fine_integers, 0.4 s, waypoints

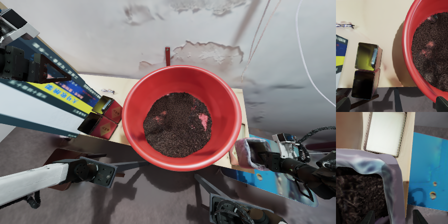R 234 -456 153, 41 4 -91, 9 -100 -1, 43. L 278 348 492, 47 -1 -88, -1 -100 1, 94. Camera 133 -57 668, 42 17 -89, 21 -97 -9
23386,-45573,15316,-30420,-1310,-6596,4293,27809,34839,49150,30383,-110,7656,9400

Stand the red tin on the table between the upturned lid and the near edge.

21552,-45819,24950,-30451,-1349,-6450,4346,27804,34832,49154,30380,-113,7657,9400
